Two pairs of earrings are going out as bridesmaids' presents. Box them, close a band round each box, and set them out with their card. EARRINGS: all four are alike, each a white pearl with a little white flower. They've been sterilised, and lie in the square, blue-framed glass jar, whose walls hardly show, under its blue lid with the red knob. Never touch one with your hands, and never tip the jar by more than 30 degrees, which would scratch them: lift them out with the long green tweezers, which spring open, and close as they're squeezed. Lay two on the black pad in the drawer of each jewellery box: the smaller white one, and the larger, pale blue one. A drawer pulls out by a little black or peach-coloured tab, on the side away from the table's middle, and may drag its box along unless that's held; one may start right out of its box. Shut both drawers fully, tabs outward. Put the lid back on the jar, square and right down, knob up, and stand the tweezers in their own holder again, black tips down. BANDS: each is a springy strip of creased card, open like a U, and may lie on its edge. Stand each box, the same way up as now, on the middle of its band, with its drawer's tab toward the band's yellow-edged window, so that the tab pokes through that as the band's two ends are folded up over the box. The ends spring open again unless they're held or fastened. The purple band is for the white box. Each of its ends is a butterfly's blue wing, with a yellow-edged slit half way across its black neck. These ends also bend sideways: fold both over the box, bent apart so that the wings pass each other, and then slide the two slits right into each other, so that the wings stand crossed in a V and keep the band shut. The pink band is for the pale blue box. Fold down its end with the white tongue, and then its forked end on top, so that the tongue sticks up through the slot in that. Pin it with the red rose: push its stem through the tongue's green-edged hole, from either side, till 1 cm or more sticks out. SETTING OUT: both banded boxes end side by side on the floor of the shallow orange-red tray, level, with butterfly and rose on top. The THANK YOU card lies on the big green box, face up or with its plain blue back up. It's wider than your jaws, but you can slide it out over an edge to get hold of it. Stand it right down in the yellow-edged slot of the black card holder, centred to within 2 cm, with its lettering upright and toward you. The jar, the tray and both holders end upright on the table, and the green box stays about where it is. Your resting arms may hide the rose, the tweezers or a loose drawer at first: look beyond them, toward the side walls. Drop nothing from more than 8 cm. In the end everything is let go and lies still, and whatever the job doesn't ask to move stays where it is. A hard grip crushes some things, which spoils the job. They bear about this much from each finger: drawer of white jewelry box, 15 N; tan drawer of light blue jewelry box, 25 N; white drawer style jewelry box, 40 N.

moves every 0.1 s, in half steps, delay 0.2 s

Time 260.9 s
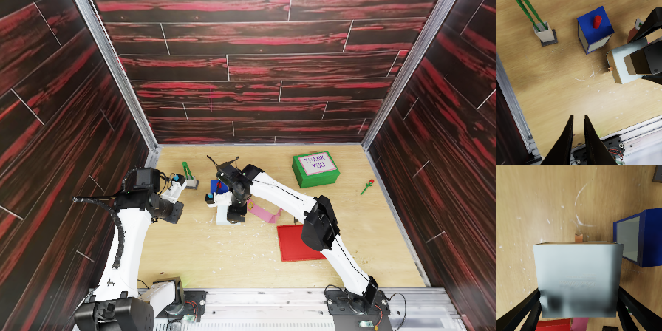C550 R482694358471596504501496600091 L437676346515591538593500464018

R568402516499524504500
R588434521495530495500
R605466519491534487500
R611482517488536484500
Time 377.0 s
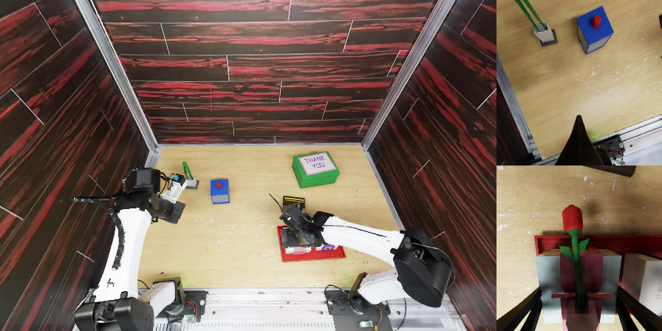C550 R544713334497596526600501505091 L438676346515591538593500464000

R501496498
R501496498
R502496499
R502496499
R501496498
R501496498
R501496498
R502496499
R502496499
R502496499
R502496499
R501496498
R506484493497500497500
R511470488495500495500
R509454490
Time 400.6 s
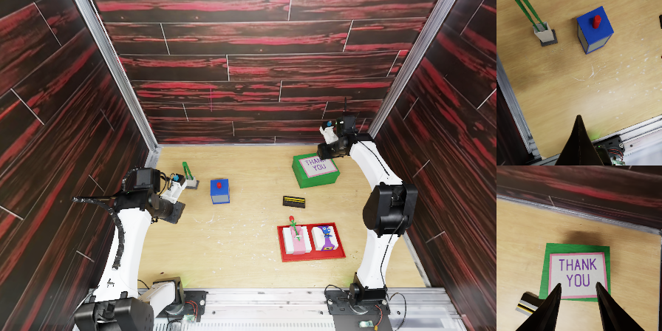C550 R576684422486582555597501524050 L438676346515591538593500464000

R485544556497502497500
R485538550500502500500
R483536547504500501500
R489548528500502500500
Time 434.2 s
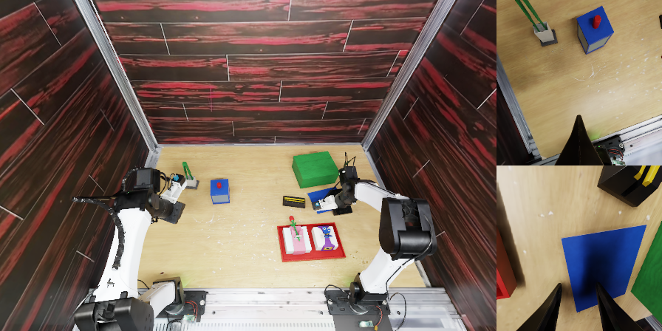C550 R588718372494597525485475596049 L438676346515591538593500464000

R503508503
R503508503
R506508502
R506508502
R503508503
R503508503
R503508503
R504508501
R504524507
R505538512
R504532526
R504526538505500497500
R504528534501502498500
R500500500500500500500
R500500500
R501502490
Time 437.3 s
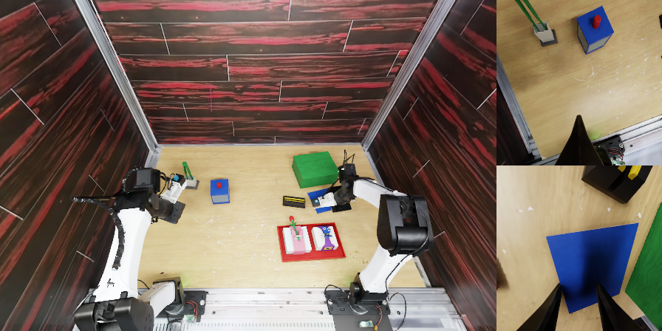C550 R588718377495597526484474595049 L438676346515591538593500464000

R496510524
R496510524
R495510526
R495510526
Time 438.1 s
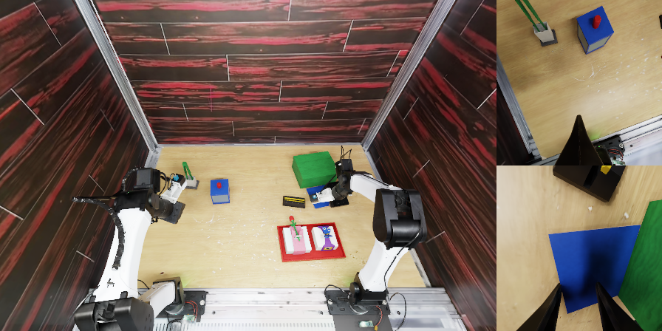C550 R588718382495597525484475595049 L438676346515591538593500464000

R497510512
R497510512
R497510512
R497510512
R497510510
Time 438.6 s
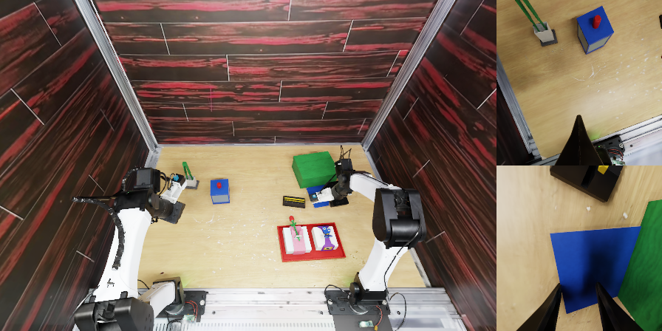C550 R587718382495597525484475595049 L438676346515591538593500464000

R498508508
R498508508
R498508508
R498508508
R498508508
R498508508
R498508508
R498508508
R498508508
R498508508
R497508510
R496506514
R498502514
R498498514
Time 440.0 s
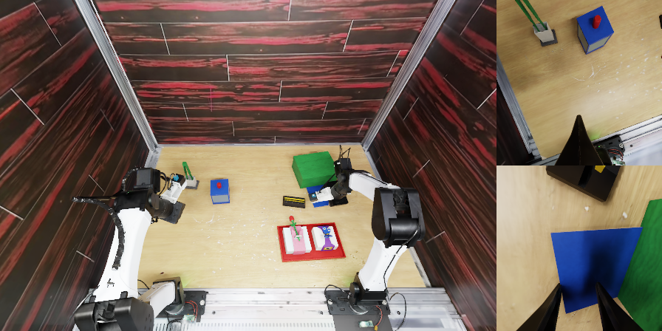C550 R587718382496597523484476596050 L438676346515591538593500464000

R496494514
R496488514
R498482514
R498476514
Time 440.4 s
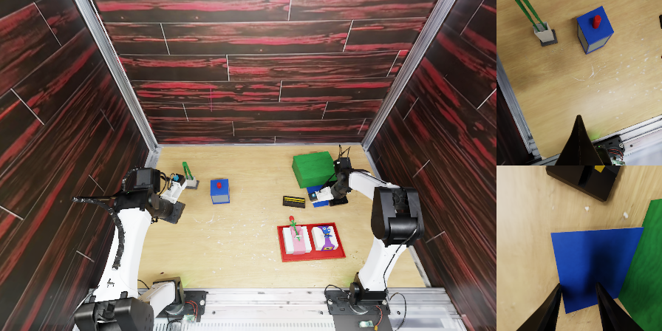C550 R587719382496597522485477596050 L438676346515591538593500464000

R496468514
R498462516
R498456516506500502500
R497450518508500500500
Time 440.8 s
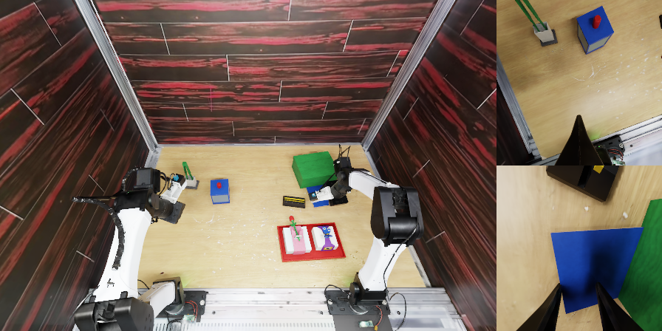C550 R587717382496598521485479596050 L438676346515591538593500464000

R497448518508500500500
R497446520510498501500
R497442520510498501500
R496440522510498501500
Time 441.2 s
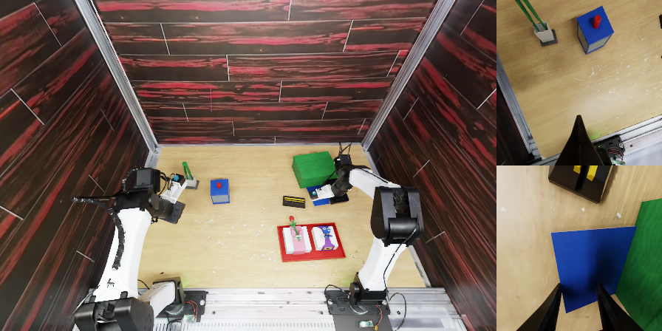C550 R587715382496598520485480597050 L438676346515591538593500464000

R497446520512498501500
R497454518512500501500
R497462518512500501500
R497462518512500501500
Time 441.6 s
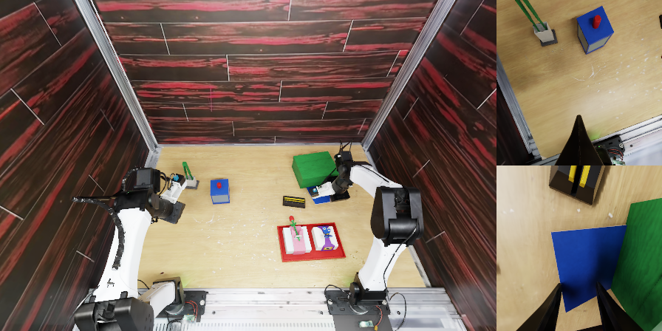C550 R587712383496598519485481597050 L438676346515591538593500464000

R497462518512498501500
R497462518512498501500
R497464518512498501500
R497464518512498501500
R498464516512498501500
R498464516512498501500
R497464518512498501500
R498464516512500501500
R497464518512498501500
R497464518512498501500
R498464516512498501500
R498464516512498501500
R496466515512498501500
R496458524528498503500
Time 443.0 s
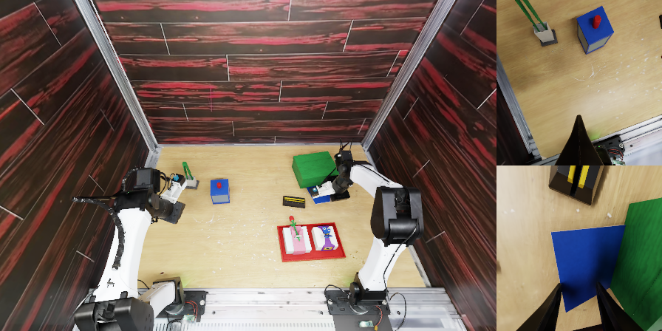C550 R587712383496598519485481597050 L438676346515591538593500464000

R494448530544498505500
R493438533560498509500
R494424538569498512500
R495424536569498512500
R495428534567498511500
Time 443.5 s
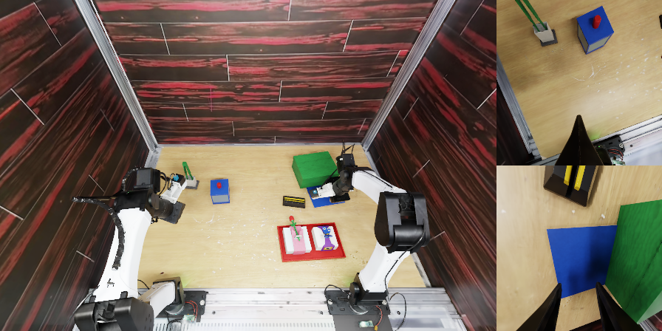C550 R586708384493592539484460590050 L438676346515591538593500464000

R501432535565500513500
R503432536563500512500
R503432538561502512500
R501430537560500509500
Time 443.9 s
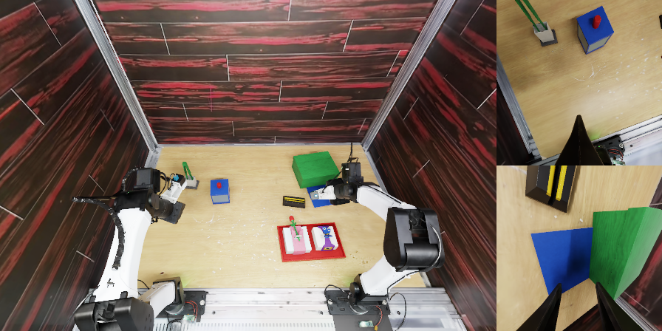C550 R585705386489579560486439578050 L438676346515591538593500464000

R501430537558500509500
R503428536556500508500
R505428535551502509500
R506430533549502509500
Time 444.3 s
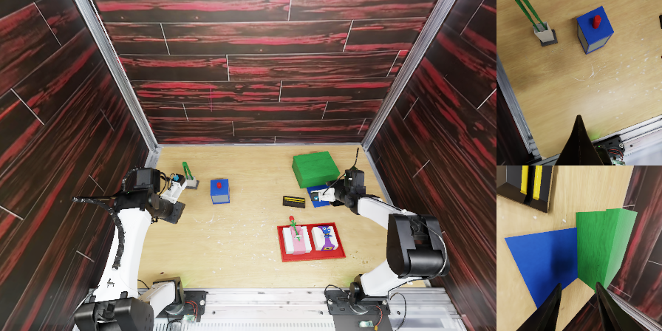C550 R584703389487567573488426566050 L438676346515591538593500464000

R505432528546502508500
R504440524542500507500
R506448516532500504500
R507458512522500504500
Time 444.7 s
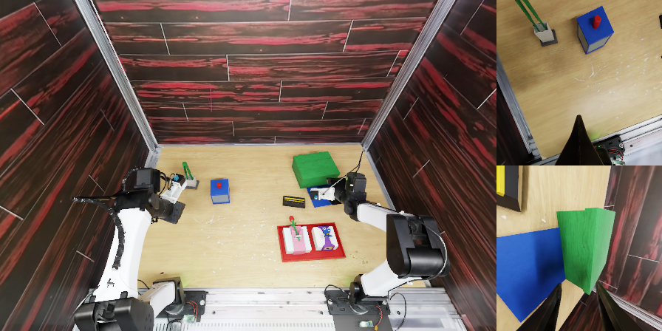C550 R584699392485552584491415551050 L438676346515591538593500464000

R509466506515502504500
R510474503512502503500
R510478503510502503500
R508480500508502502500
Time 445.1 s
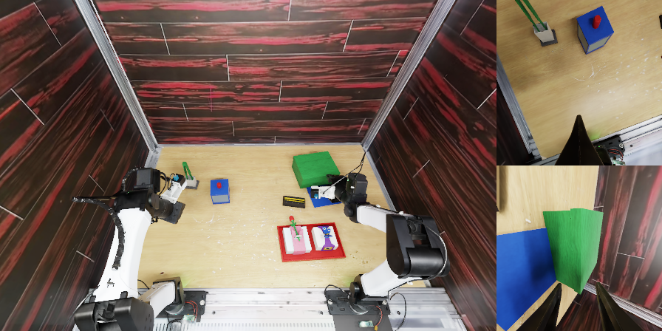C550 R584696394484548586491412547050 L438676346515591538593500464000

R508482500508502502500
R509482498508502502500
R508482500508502502500
R509482498508502502500
R509484498506502502500
R509484498506502502500
R509484498506502502500
R509484498506502502500
R509484498506502502500
R509484498506500502500
R504484499506500502500
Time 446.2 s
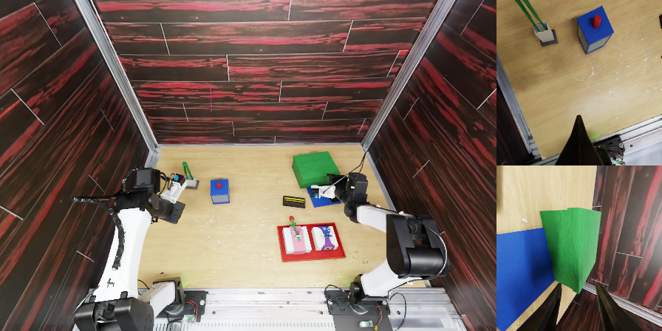C550 R584696394485547587492412547050 L438676346515591538593500464000

R502482501506500500500
R498482499506500500500
R498482499506500500500
R498482499506500500500
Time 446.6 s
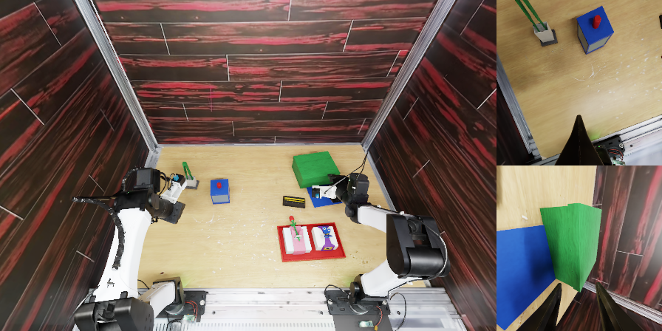C550 R585696394485547587493412547050 L438676346515591538593500464000

R499482502506498500500
R498480501506498500500
R497462497499518520500 L532506511509506496514
R496442493494536540500 L563510521519512492507
R497442487483550556500 L595512531525522490506
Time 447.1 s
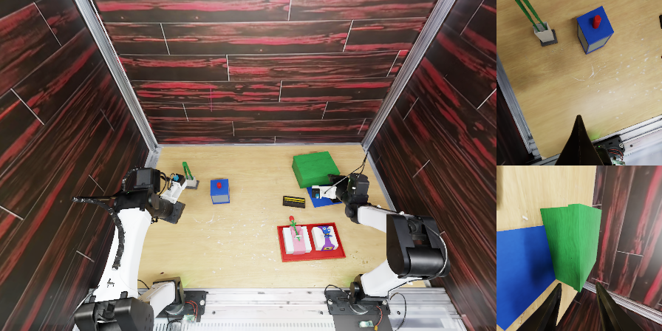C550 R585696393485547587495412547050 L438676346515591538593500464003

R500448485477558564500 L608506539532526488500
R506470479469562570500 L607504551536526489506
R508490469464564573500 L603504556537524491505
R507496465462564575500 L607500559540524490507
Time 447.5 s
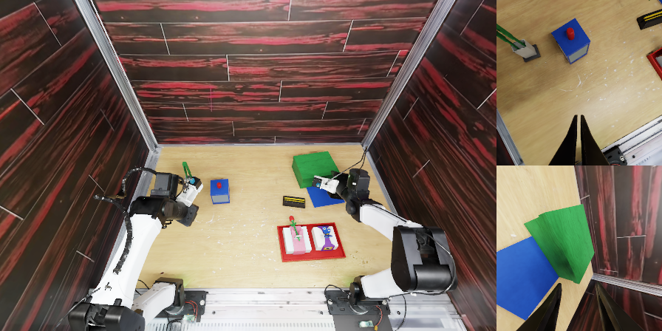C550 R585688391493553585537422551050 L456681349528585544584501446010

R503492464462564575500 L610496560540524488505
R503484466464564575500 L614496561542526488507
R503482464463562577500 L617496559544530489505
R504492462461564577495 L624492557543534486507
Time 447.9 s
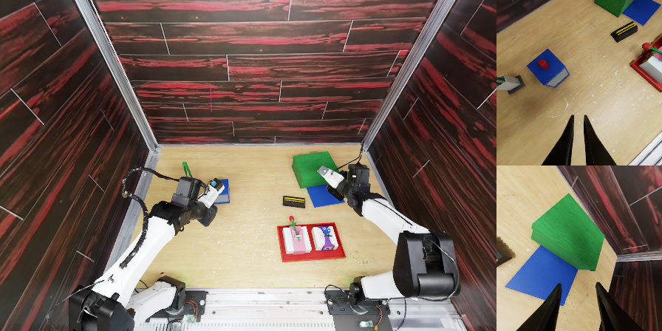C550 R586688388496564576572448547050 L472683354538578550575506434018

R499502463461564577495 L629488552542536482505
R501510465462570573500 L629484552544536481508
R502516469465572569500 L630484547544538481505
R500522477467578562500 L634472549547538479507
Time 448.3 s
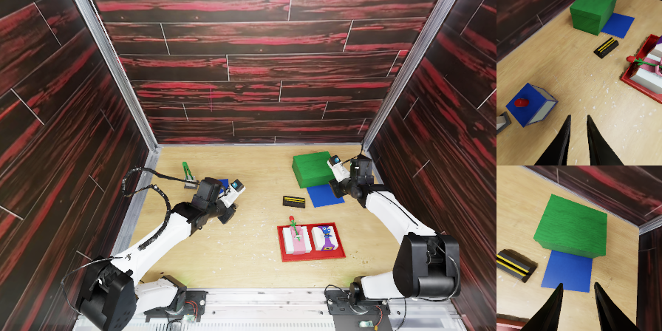C550 R586687384494574567596485525045 L490686360551568553562513423027

R502526484469584554500 L639460553549538478505
R504524491473586549500 L640456551549538478507
R510524492476590545500 L642448551552540474505
R508522494476590543500 L639450547552540474507
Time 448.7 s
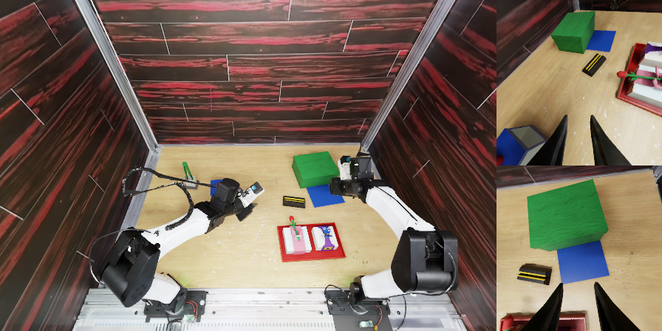C550 R587693381495583555596518481045 L511689367566556551546524414037

R508520494476590543500 L638456540550540476505
R509520496476590545500 L637462536547540477508
R510522492475590547500 L638462534547542477505
R511524490475590547500 L633466531545542479507
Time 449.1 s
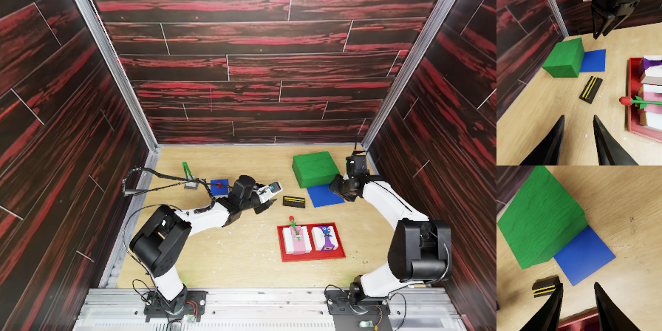C550 R587696380497588548577532445045 L528690373577544547534535412045

R509526490475590547500 L630470526544542481505
R510536492475580541500 L619480519540538482506
R508544494474570535500 L610488514535534484500
R509558496479548517500 L585500506528526487500
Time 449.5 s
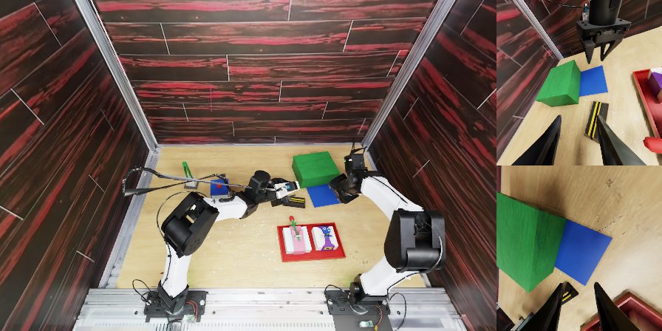C550 R588702380495593537533537413045 L549690380588530537519550415054

R513564499484530504500 L567508503521520489500
R505558503488514497500 L548516504517510492500
R498556501489504493500 L543522511512502493500
R496546499491502494500 L539526510510500494500
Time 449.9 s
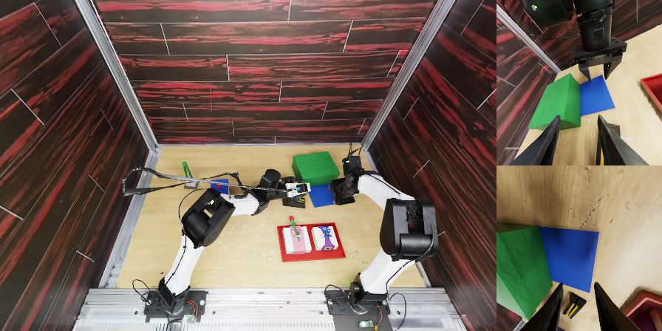C550 R589710380494595532517532407045 L558693382591525532514555418055

R501538496494500492500 L539528510509500496500
R502524494496498493500 L529516508507500496500
R502516494496498493500 L521504506507500496500
R503516488493500496500 L509492506505500495500
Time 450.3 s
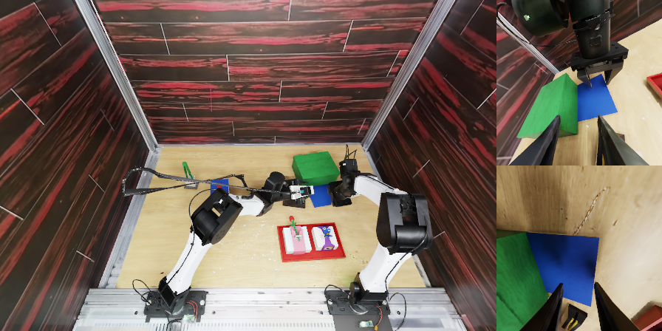C550 R589716381494595531515531406045 L562699383592525531513556418055

R505518481490500499500 L501486511503502497500
R506518479488500499500 L502490509
R501518480488498497500 L505490503
R501516482488498497500 L506492502
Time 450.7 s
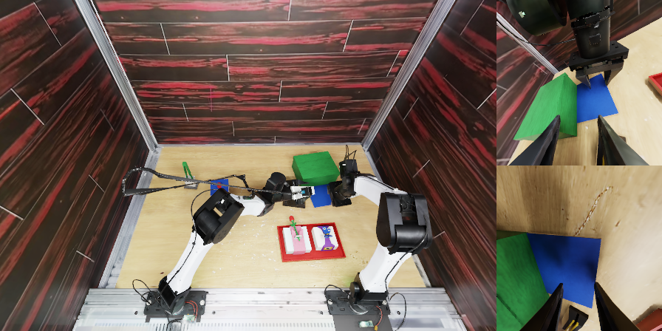C550 R589716381494595531515531406045 L562699383592525531513556418055

R501514482490498497500 L504494501
R501514482490498497500 L503494503
R501514482490498497500 L503492503
R501514482490498497500 L503492503
R501514482490498497500 L503492503
R501512482490498497500 L503492503
R502510486492498498500 L503492503
R503506490 L503494503
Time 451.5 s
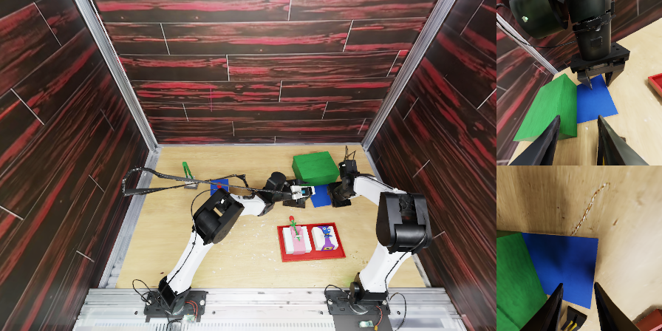C550 R588717380494596528515529405045 L563698383592525531512556418055

R502504494 L503496503
R501502496
R501502496
R501502496 L499504502
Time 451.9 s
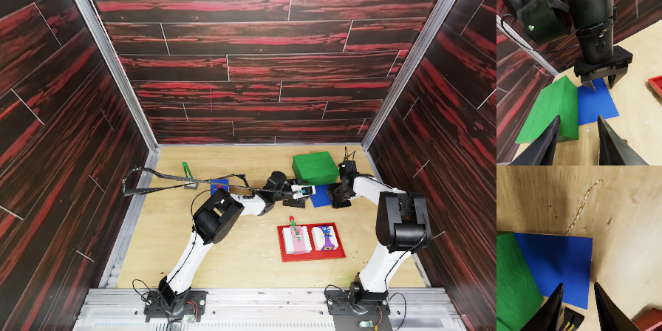C550 R588717379494596527515528405045 L563697383592524530512557419055

R503502497 L499504502
L499504502
L499504502
L499504502
L499504502
L499504502
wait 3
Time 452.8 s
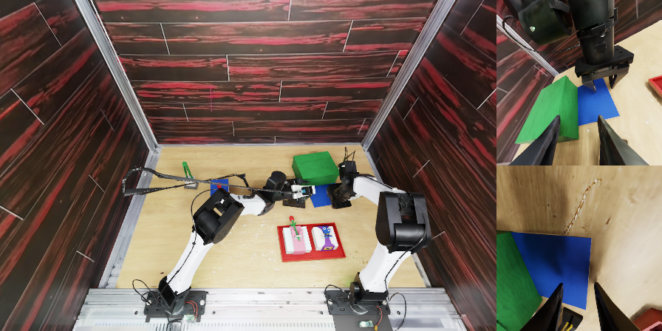C550 R588718379494596526516527405045 L563698383592524530512557419055

hold
hold
hold
hold
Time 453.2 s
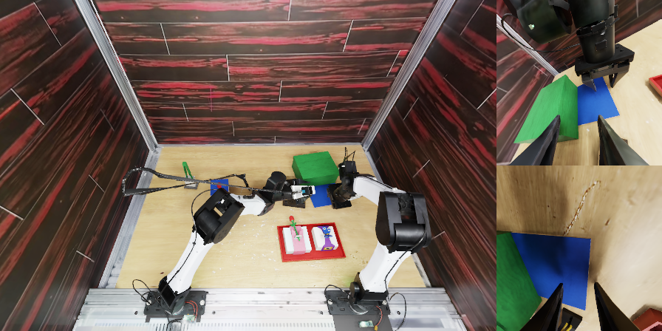C550 R589718379494596526516527405045 L563698383592524530512557419055

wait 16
R499502502
R499506502
R499508502
R499508504
R498508506
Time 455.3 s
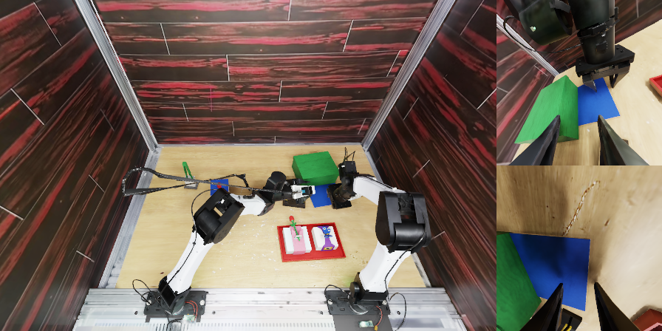C550 R589718379494597526516526405045 L563698383592523530512557419055

R498508508
R496508514
R497508518
R496508524
R495508528
R494508530
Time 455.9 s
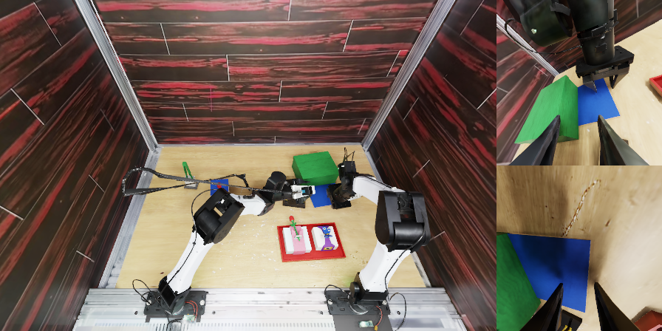C550 R589718379494597525516526405045 L563698383592523530512557419055

R495508528
R495508526
R495506526
R494504523
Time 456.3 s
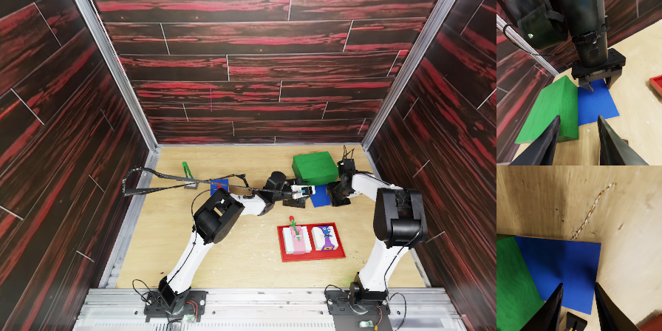C550 R589719382494597525516525405045 L563698383592523530512557419055

R494502523506502500500
R494498523507502498500
R494494523507500498500
R494488523506500500500
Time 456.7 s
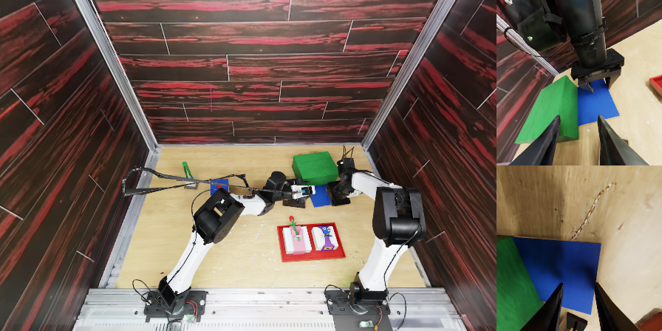C550 R589719382495597523516524404045 L563698383592523530512557419055

R494484523508500500500
R494478523508500500500
R494472523508500500500
R494466523508500500500
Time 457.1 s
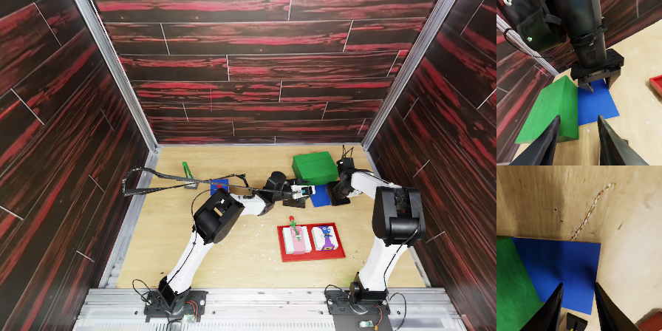C550 R589718382495597522516523404045 L563698383592523530512557419055

R494462523508500500500
R493460525510500501500
R493456525511500499500
R493452527513500499500
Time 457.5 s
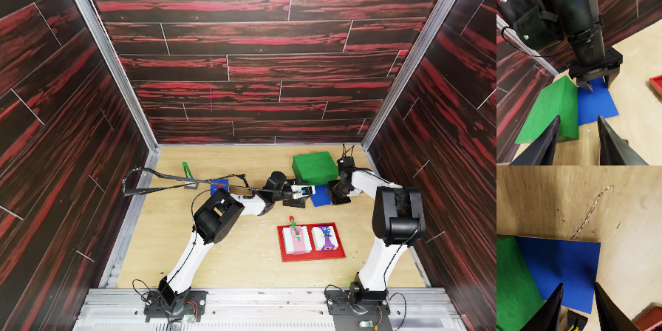C550 R589717382495598521516522404045 L563698383592523530512557419055

R495448528513500499500
R494444530513500499500
R492442531513500499500
R492446523510500501500
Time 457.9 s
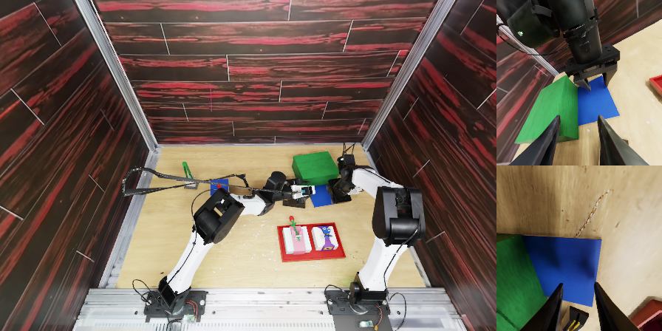C550 R589714384495597522516523404045 L563698383592523530512557419055

R492450516506500500500
R490452516
R489450518
R489454518
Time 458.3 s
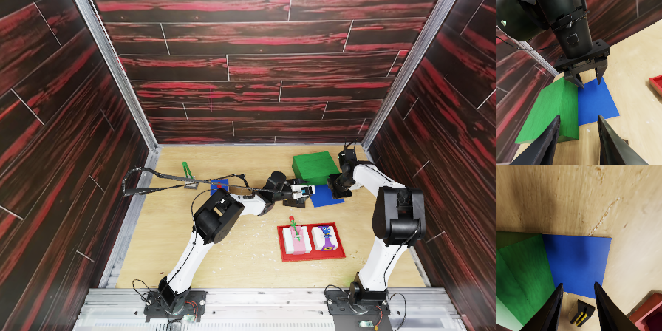C550 R589709386495597524516525404045 L563698383592523530512557419055

R488460515
R489464518
R489468520
R489474520
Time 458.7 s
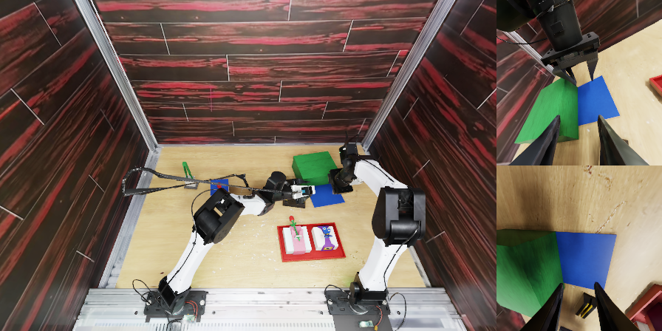C550 R589704389495596526516526405045 L563698383592523530512557419055

R487478517
R488482515
R488480515
R490482516
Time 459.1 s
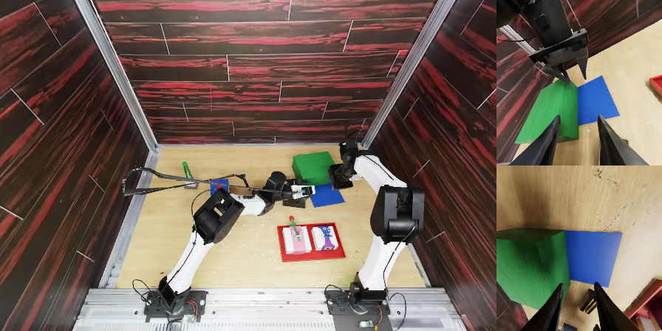C550 R588701392495596526516526405045 L563698383592523530512557419055

R490482516
R491486512
R490490508
R490492506
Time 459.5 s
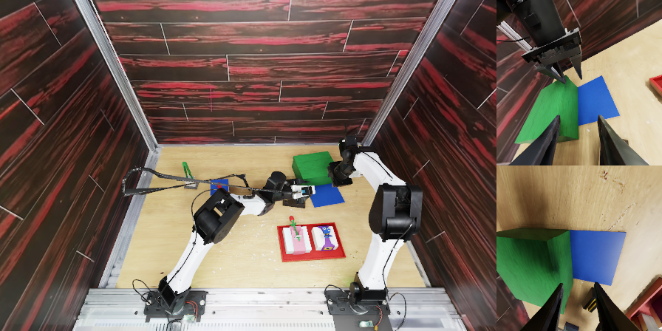C550 R588699394495597526516526405045 L563698383592523530512557419055

R490490506
R490490508
R492490508
R492490508
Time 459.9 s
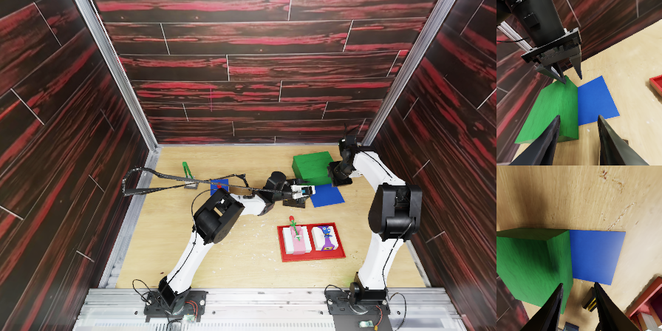C550 R588699393495597525516525405045 L563698383592523530512557419055

R492490508
R492490508
R492490508
R492490508
R492490508
R495494505
R498498501
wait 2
